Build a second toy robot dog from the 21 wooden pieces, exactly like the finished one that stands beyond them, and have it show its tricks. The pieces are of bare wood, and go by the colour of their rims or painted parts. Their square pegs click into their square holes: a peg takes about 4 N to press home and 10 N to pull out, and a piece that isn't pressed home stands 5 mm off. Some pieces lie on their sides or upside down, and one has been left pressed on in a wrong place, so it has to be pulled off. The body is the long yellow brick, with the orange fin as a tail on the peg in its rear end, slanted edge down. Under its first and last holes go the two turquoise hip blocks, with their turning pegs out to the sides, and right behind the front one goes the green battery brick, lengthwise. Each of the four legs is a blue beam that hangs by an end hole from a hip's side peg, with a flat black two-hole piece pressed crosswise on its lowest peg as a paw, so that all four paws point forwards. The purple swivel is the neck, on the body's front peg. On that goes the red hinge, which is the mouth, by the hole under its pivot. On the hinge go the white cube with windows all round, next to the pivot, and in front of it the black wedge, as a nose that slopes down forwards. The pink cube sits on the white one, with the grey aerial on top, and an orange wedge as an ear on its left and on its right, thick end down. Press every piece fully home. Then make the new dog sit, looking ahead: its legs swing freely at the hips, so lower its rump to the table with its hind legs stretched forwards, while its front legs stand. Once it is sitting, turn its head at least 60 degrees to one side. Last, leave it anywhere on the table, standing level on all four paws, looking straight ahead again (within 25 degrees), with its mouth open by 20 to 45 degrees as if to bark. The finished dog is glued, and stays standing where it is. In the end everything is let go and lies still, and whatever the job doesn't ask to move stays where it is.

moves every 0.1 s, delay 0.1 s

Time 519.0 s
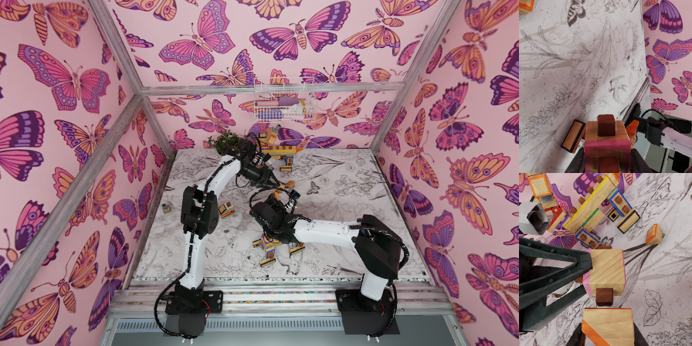C552 R512688366505542591568565466031 L514688379582554483548418469031

R497501502
R499504501
R500505500
R500503500
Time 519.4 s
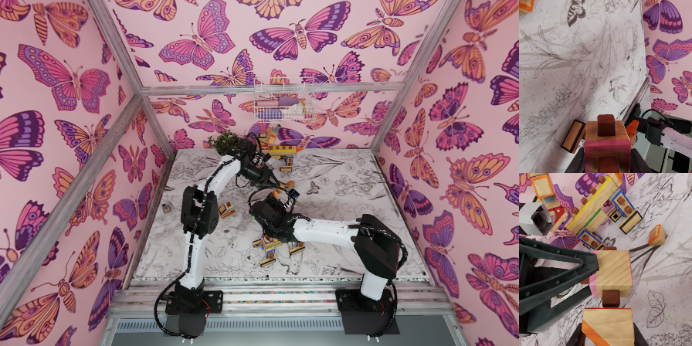C552 R511687366505542591569565466031 L514688380582554483548418469031

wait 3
R501500502
R503500504
R503500506
R503500507500501500490
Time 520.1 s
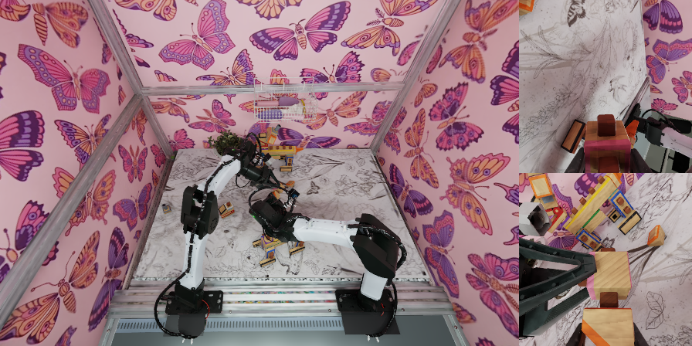C552 R512688367506542591569564466031 L514688380582554483548418469031

R502501505
R502501504 L499501498
R502501503 L499501497
R502501503 L499501497
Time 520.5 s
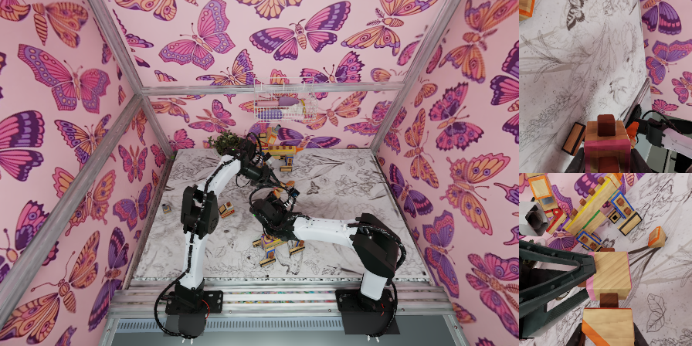C552 R512688368505542591569564466031 L514687380583554484548418468031

R502501502 L499501498
R502501502 L499501498
R502500502 L499501498
R502500502 L499501498
R502500502 L499501498
R502500502 L499501498
R502500501 L499501497
R502500501 L499501497
R502500501 L500501497
R499500494501500500490 L500501497
R496500487501499499490 L500501497
R496500487 L500501497
R497500488 L500501498
R499500491
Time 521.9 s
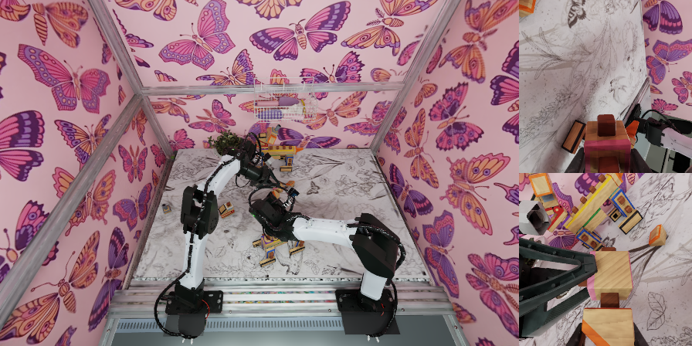C552 R511688367505542591569564467031 L514688380582555483548418469031

R499500491
R499499492 L501500502
R501499493 L501500502
R501500494 L501500503
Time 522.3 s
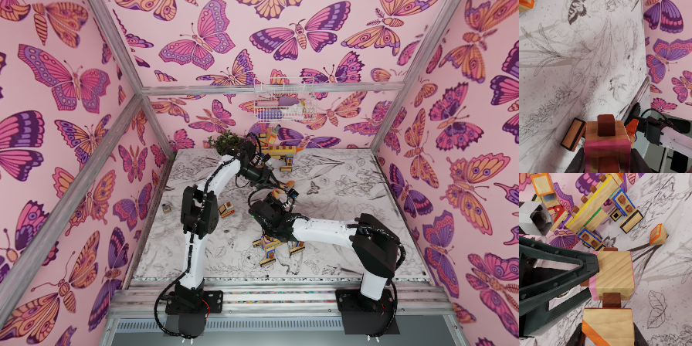C552 R511688367505542591569564467031 L514688379582555483549418470031

R501501495 L501500503
R501501496 L501500504
R499499497 L500499504
R499498498 L501499504
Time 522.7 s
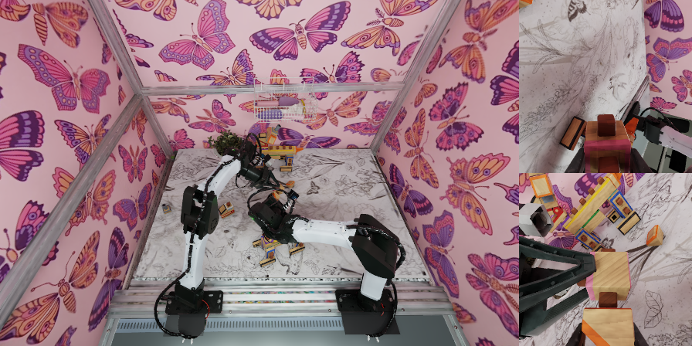C552 R511688366506541591569564466031 L514688379582555482549418471031

R499498499 L500499504
R499497500 L500499503
R499497500
R499497500
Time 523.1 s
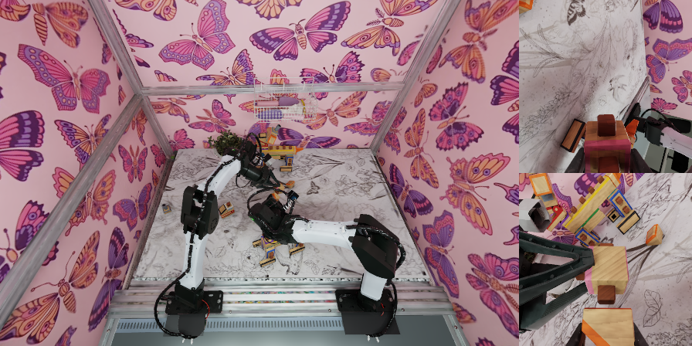C552 R511689365506541591570563467031 L514688379582554483548418470031

R499497500
R499498500
R499498500
hold
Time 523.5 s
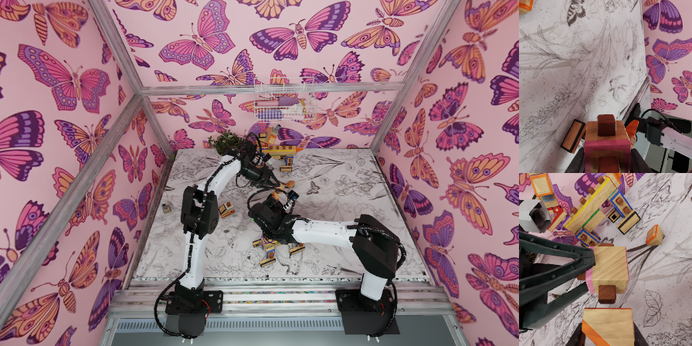C552 R511688365506541591569564467031 L514688379582554483548418469031

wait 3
R501499502
R503499505500501501490
R502499505
R502500504
R501500503
R501500503
R501500503
R501500503
R501499503
R501500503
R500499502
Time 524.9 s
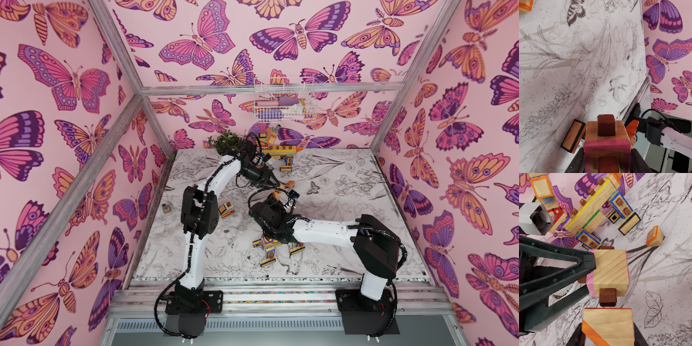C552 R512688366506541591569564466031 L514688379582554483548418469031

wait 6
R500499502
R501499504
R502499506
R503500507
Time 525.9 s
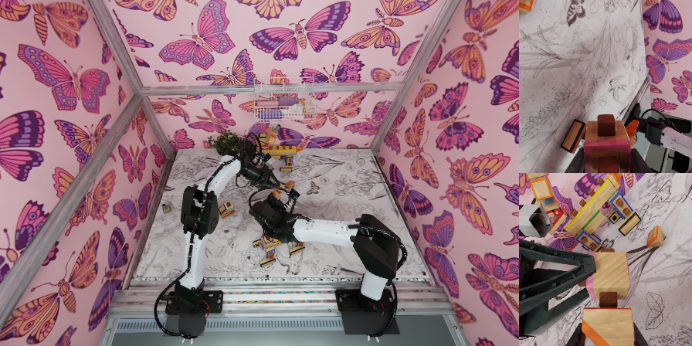C552 R512688366506541591568565466031 L514688379582554483548418469031

R502500505
R501499504
R500500502
hold
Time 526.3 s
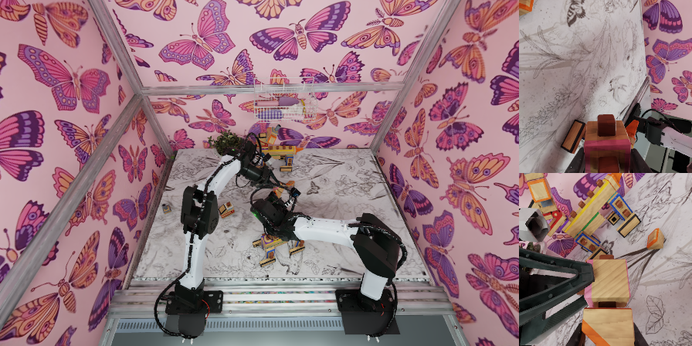C552 R513688368506541591568565466031 L514688379582554483548418469031

hold
R507497506502503499490 L500502493496501502490
R515495510504506498490 L499503486491501503490
R522493514505509498490 L499504480488502503490
R530492517505512497490 L499506472483502504490
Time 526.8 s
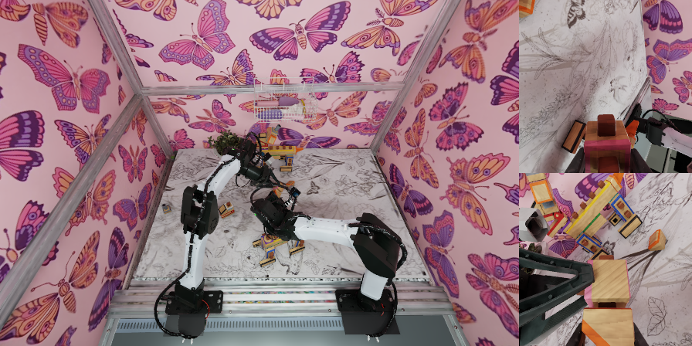C552 R513687368506541591568565467031 L514687380582555484548418468031

R529494515505512497490 L499507472483502504490
R528494514505512497490 L498508472483502504490
R527494514505512497490 L498508472483502504490
R527494514505512497490 L498508473483502504490
R527494514505512497490 L498508472483502504490
R527494514505512497490 L498508472483502504490
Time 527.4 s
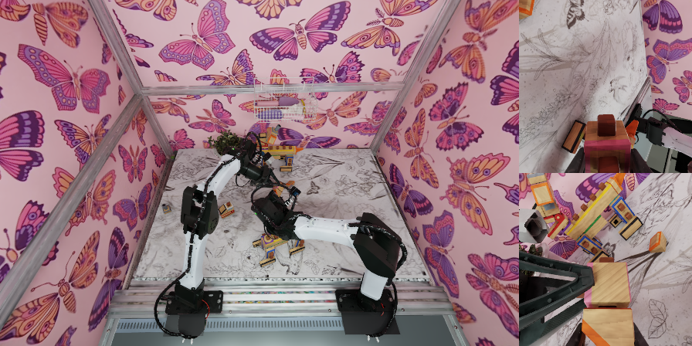C552 R513687369506540591568565467031 L514687380582555484548419468031

R511499502502505498490 L499506487491500502490
R495504491499499499490 L500504501498499500490
R496504492 L500504501
R497504493 L500504500
R498504493 L500504500
R498504493 L500504500
R498504494 L500504500
R499504494 L500504501
R499503495 L500504501
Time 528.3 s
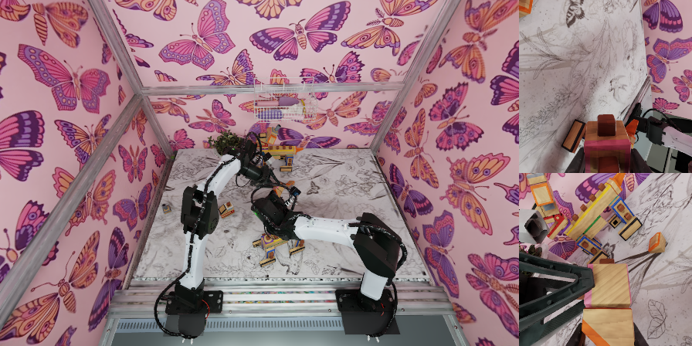C552 R513687369507540591569565467031 L514687379582555483548419468031

R499503497 L500504502
R499503498 L500503502
R499503499 L500503502
R499502499 L501502502
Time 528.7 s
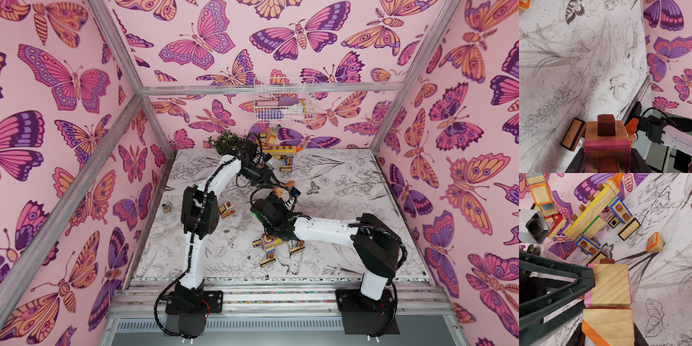C552 R513687368508540591569564466031 L514687379581555482548418468031

R499502499 L501502502
R498501500 L501501503
R498501500 L501501503
R498501500 L501501502
L501501502
L501501502
L501501502
L501501502
L501501502
R509498506502503500490 L500502492495501500490
R519494512503507500490 L499503482490502501490
R528491517505511499490 L498503473486503502490
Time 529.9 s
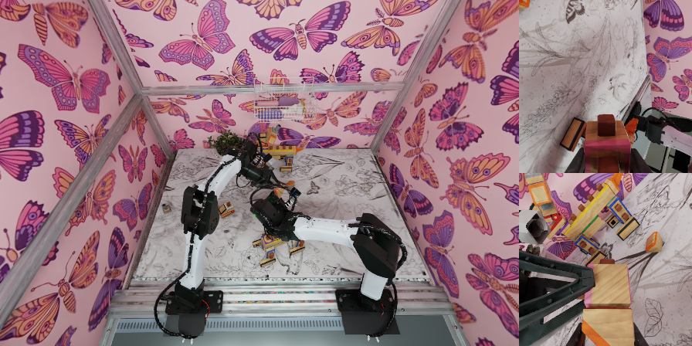C552 R513687368508540591569564466031 L515687379582555482548418469031

R536488521507515499490 L497504464481503503490
R535488520507514499490 L495504466481503503490
R533488519507514499490 L494504467481502504490
R533488519505516500490 L493503466481503505490
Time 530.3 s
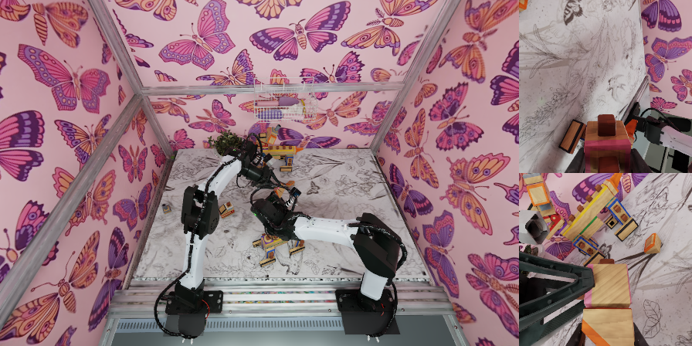C552 R514687368508541591569563465031 L515688379582554482547418469031

R533489518503519501490 L493503466481503505490
R533488518507518499490 L493503467481503505490
R533487518513516497490 L493503466481503505490
R533487519514511498490 L494503466482503504490
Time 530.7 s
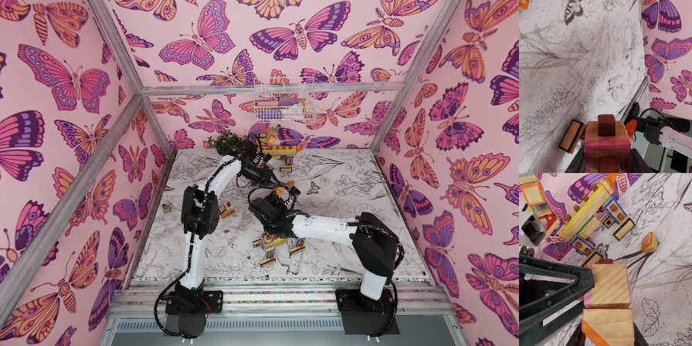C552 R514687368510543590568562462031 L515688379582554482547417470031

R532486520513507498490 L494502466482503505490
R532487519506508501490 L494502464481503505490
R532486518500510503490 L494500464480502505490
R532485518502513502490 L493500465480502505490
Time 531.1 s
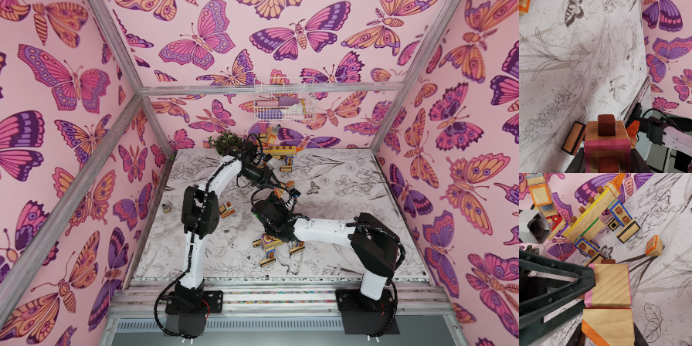C552 R514688369508538592570563467031 L515688379582554483547418468031

R533485517505515501490 L493500465480502505490
R532485517507514500490 L493500465481503505490
R532485517507514500490 L493500465481503505490
R512491503503506502490 L494498483491501503490
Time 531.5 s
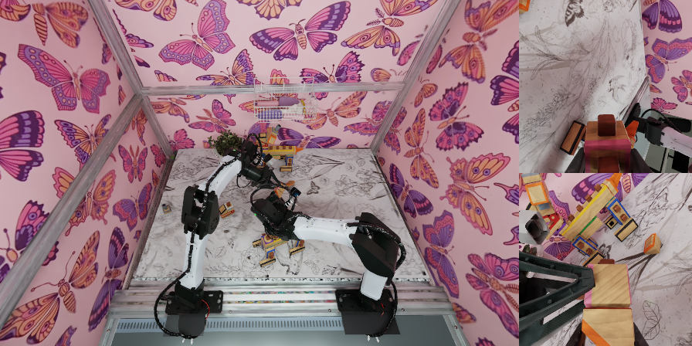C552 R514688369509540591570563465031 L515688379582554483547418469031

R492497489500498503490 L496496501502500500490
R493497491500498503490 L496497501
R496497494500499503490 L496496501
R497496496500499503490 L497496501
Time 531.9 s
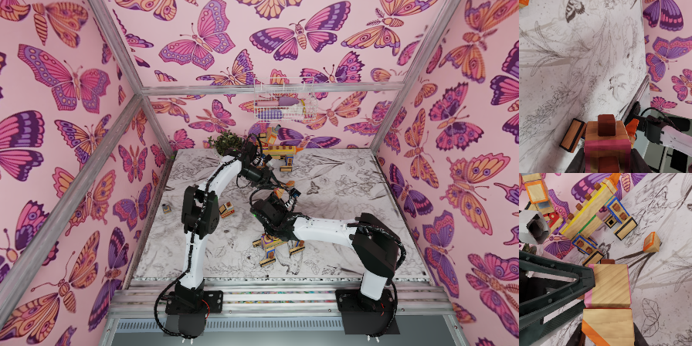C552 R514688368509541591570563465031 L515689378582554481548417470031

R497495496500499503490 L498495501
R497495496501499503490 L498495502
R497495497501499503490 L498495502
R497495497 L498495502
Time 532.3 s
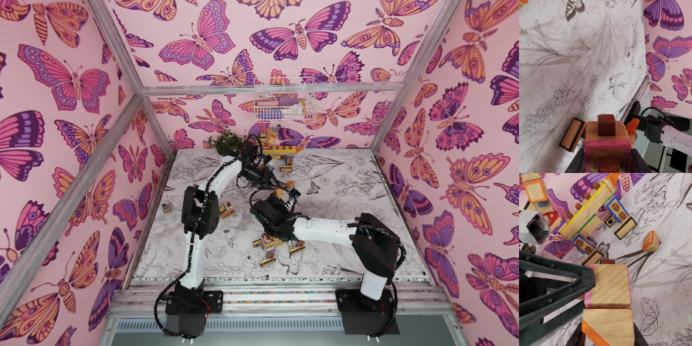C552 R514688367509541591570563465031 L515689378582554481548417470031

R497495497 L499495502
R497495498 L499495502
R498495498 L499495502
R498495499 L499495503
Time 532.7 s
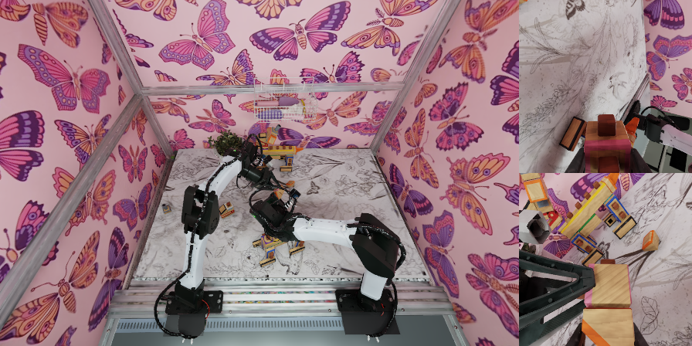C552 R513689367509541591569563465031 L515689378582554481548417470031

R498495499 L499495503
R498496499 L499495503
R498497500 L500496504
R498498500 L500497504
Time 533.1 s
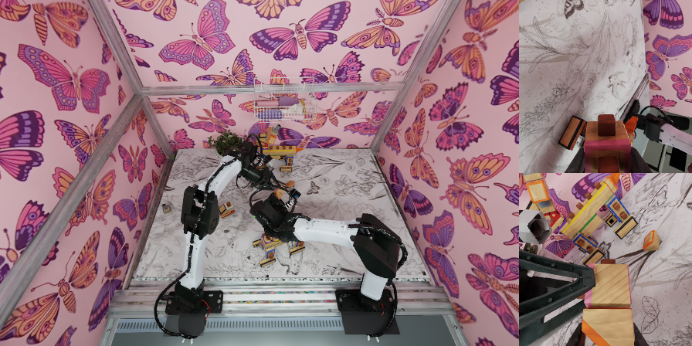C552 R513688367508541591569563465031 L515688377582554481548417470031

L500498504
L500499504
L500499504
L500499504
L500499504
L500499504
L500499504
L500499504
L500499504
R511496508502505500490 L499501491495500501490
R524493515503511499490 L498503478489501502490
R535490521505515498490 L497504467483502503490
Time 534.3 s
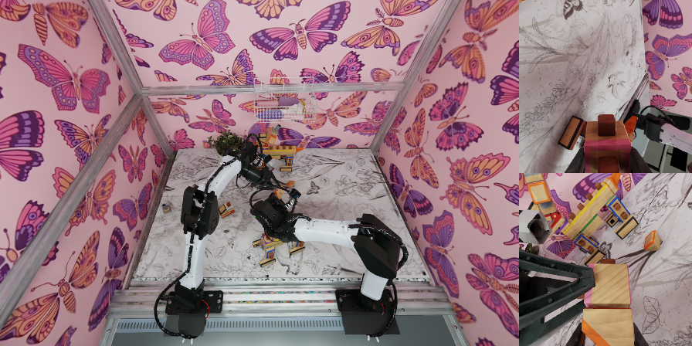C552 R513688367508541591569564466031 L515688377582554481547417470031

R546487526507520496490 L496505457476502505490
R544487525507519496490 L496505458476502505490
R543487524507519496490 L496505458476502505490
R543488523505521497490 L495505459476502505490
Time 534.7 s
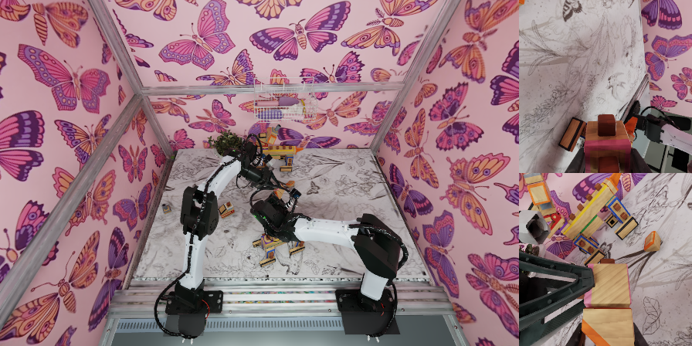C552 R513687367508541591569564466031 L515688378582554482547418469031

R543488522503523498490 L495505458476502505490
R543487522508522496490 L495505458476502505490
R541488522513521494490 L494507458476503505490
R540489525514516495490 L493508461477503506490
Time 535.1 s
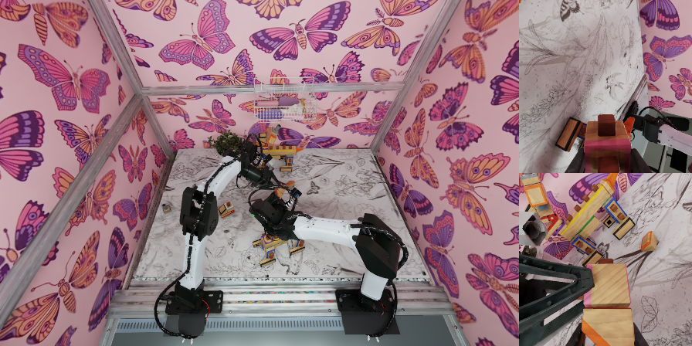C552 R514687367510542590568563463031 L515687377583553482547417469031

R540489527513512495490 L493508462477503506490
R540490526507513497490 L493508461476502506490
R541490526501515499490 L493507461475502505490
R541489526502518499490 L492506462475501505490
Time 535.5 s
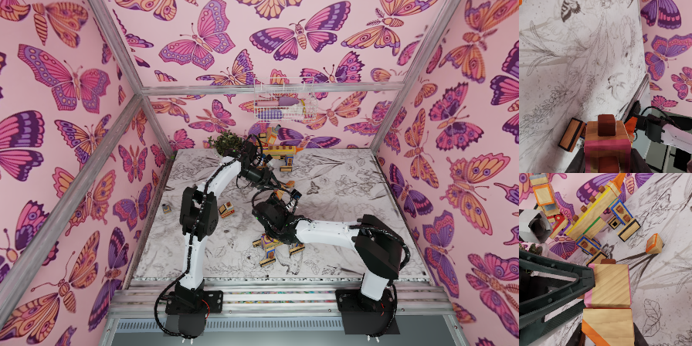C552 R514687367507539592570564468031 L515688377582554482547418468031

R541486525505521497490 L493504463476502505490
R542486526507521497490 L493503463477502505490
R542486526508520497490 L493503463478502505490
R517493511504510499490 L495501485490501503490
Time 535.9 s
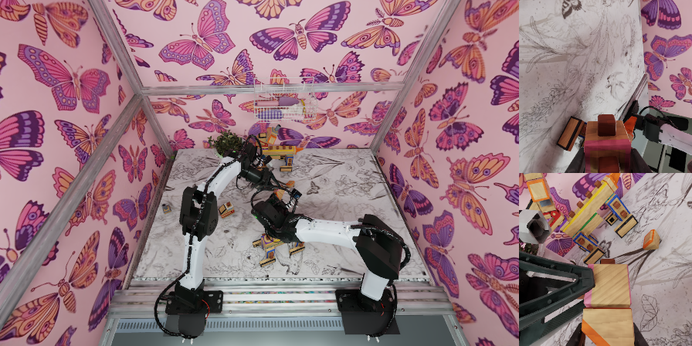C552 R514688366507541591570563466031 L515688377583553481547417470031

R492500494500500501490 L497499507503499500490
R494499496 L497499507
R497499499 L498499505
R498499501 L500499506
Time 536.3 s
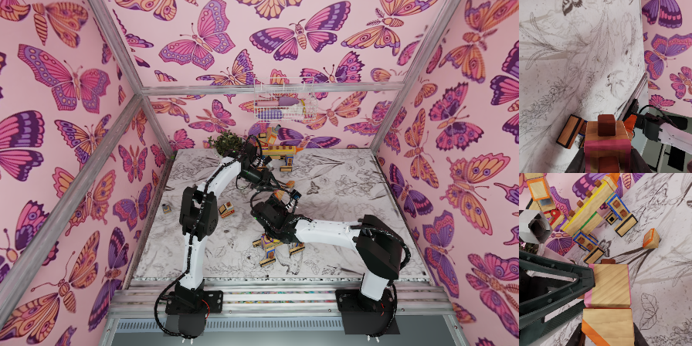C552 R513688365507541591570563466031 L515688376582553481547417471031

R498499501 L500498506
R498499501 L500498506
R498499501 L500498506
R498499501 L500498506
R498499502 L500498506503500500490
R498499502 L500499507503500500490
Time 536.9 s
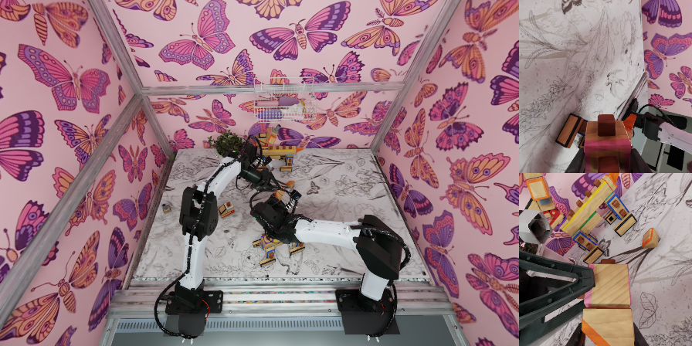C552 R513688365507542591569563465031 L515688376582553480547417471031

R498499502 L500499507503500500490
R498501501 L499501506
R498503500 L499503505
R498504500 L499504504
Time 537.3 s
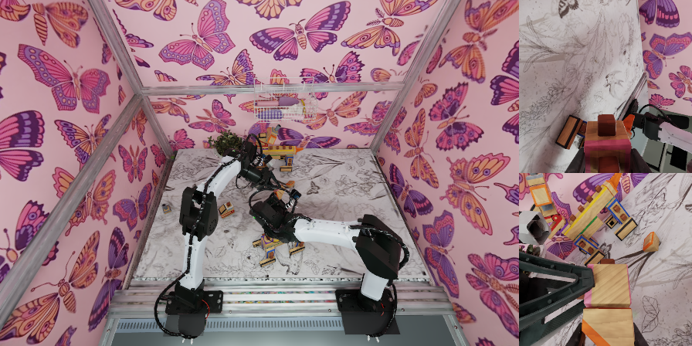C552 R513686366509540591569564465031 L515687376583553481546417469031

R498504500 L499504504
R498504500 L499504504
R498504499 L500504504
R499503499 L500504504
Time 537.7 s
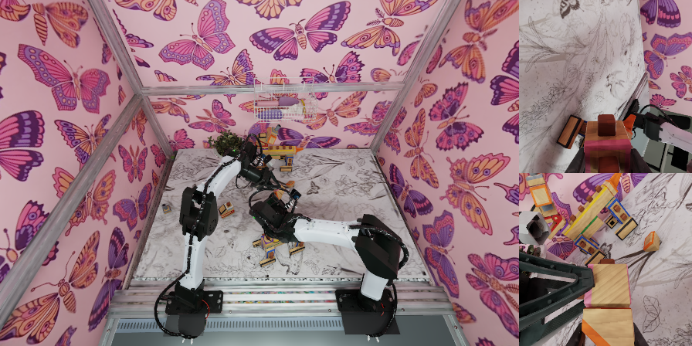C552 R513687366509540591568564465031 L515687376582554481547417469031

R499503499 L500503504
R499503499 L500503504
R515497508502505498490 L498502489493500501490
R531492516505512497490 L497501474485502502490
R544488523507517495490 L496502462478502504490
R558484529510523494490 L494502450471503506490
R555484527510522494490 L494502451472503505490
R554484527509521494490 L494502452472503505490
R554484526509521494490 L494502452472503506490
R554484526509521494490 L494502452472503506490
R554484526509521494490 L493502452472503506490
R554485525509521494490 L493502452471502505490
R554485525509521493490 L493503452471503505490
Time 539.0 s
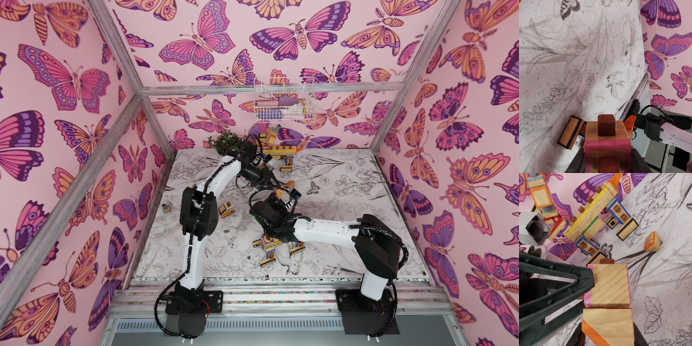C552 R513686366509540591568565465031 L515687377582554481547418468031

R554485525509521493490 L493503451471503505490
R554485525509521493490 L493503451471503505490
R554485525509521493490 L494503451471503505490
R554485525509521494490 L494503451471503505490
R554485525509521493490 L494503451471503505490
R554485525509521493490 L494503451471503505490
R554485525509521493490 L493503451471503505490
R554485525509521493490 L493503451471503505490
R500500500500500500490 L500500500500500500490
hold
R503499502
R505499504 L500501497
R505499504500502500520 L500501497
R505499504500502500520 L500501497
R505500503500502499517 L500501497
R512504504499501492500 L499506493497501503490
R515508504498501489500 L498508491496501504490
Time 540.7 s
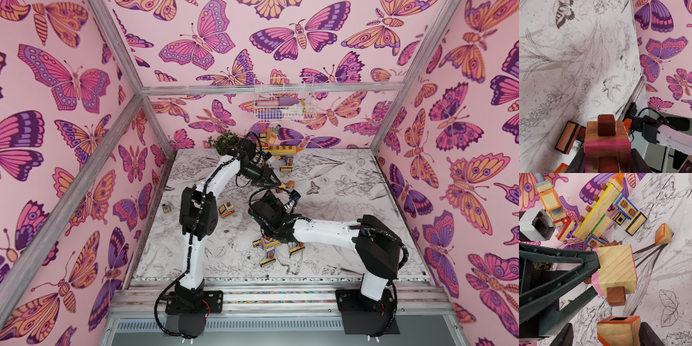C552 R511685366505538592560573467049 L515685379584552483545417467031

R514508503498501488500 L498508491496501504490
R513508502498501489500 L498508493497501504490
R510508500498500491500 L498507495498501503490
R507506498498500494500 L498506498
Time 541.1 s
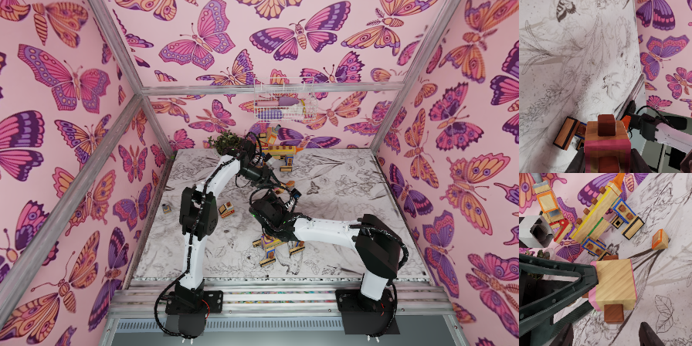C552 R512685367507539592564569466049 L515685377583552481546416470031

R505505498499501496500 L498506500
R504503499 L499505501
R503501500 L500504501
hold
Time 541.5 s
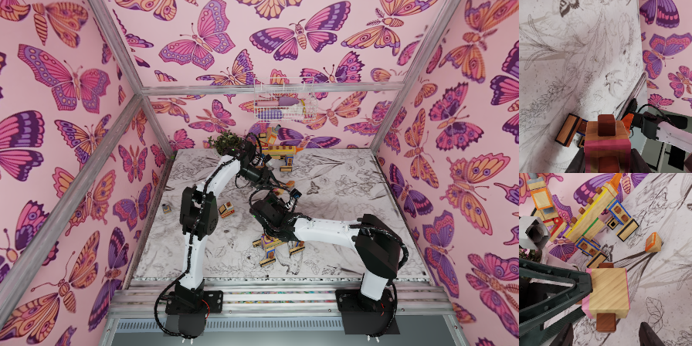C552 R513686367509540591567565465049 L514686377582553480547417470031

hold
hold
hold
R501499491499500499500
R503498481498500497500
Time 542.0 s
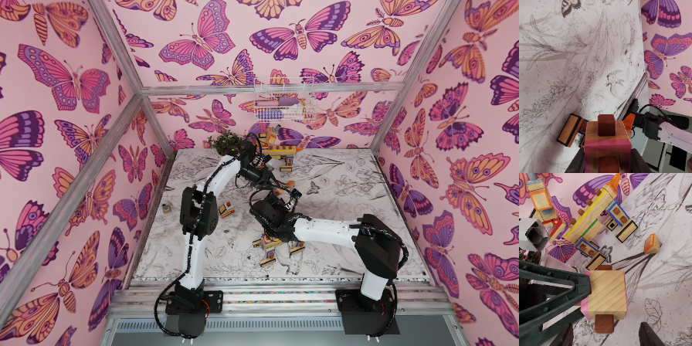C552 R514686367510540591567565465049 L514687377582554481547417470031

R501488474495493493500
R496476469493486490500
R498458485491474487500
R500448503488465484500
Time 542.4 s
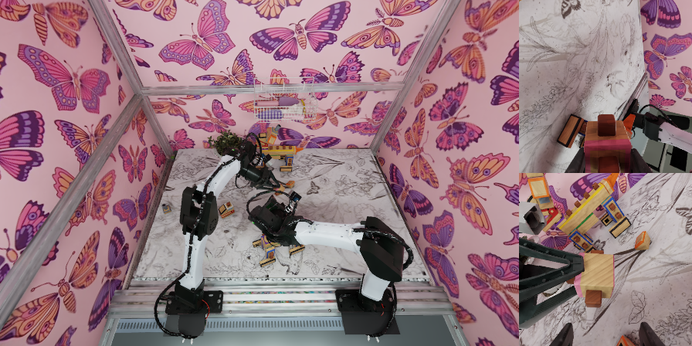C552 R514685361508543590576556466049 L514687377582554481547417469031

R505451518485458482500
R507457526484455481500
R504470525484452480500
R502479522485450481500
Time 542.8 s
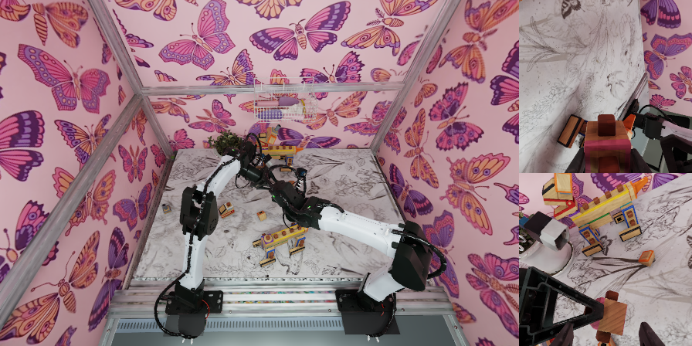C552 R521671371492556583591538483049 L514687377582554481547417469031

R503494520486449481500
R503505522486449481500
R502524524486451481500
R502535525486452481500
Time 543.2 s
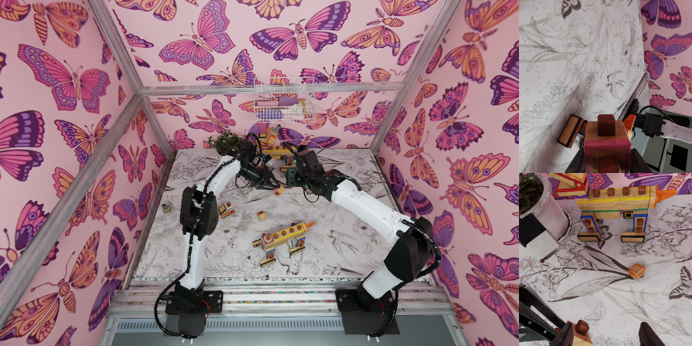C552 R528670385478571567598517514049 L514687377582554481547417469031

R503543524487455483500
R504545526489458485500
R503549525491462488500
R502551524492465490500
